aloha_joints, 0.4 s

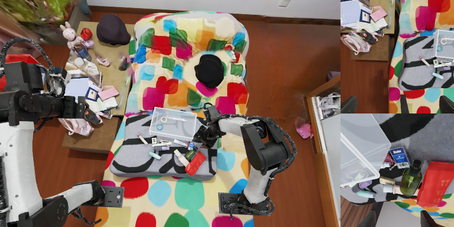R joints 21 119 59 -31 -24 57, 274 -128 115, -16 38 -91, -60 -77 -22, 49. L joints 13 77 98 -84 6 11, 276 352 478, 45 -1 -89, -1 -100 0, 94. Camera 26 17 1016, 41 1 -91, 5 -100 1
[0.218, 1.352, 1.715, -1.470, 0.108, 0.198, 1.00, 0.375, 2.078, 1.035, -0.533, -0.421, 0.994, 0.53]

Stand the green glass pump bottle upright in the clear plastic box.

[0.218, 1.352, 1.715, -1.470, 0.108, 0.198, 1.00, 0.355, 2.282, 1.021, -0.384, -0.485, 1.040, 0.52]
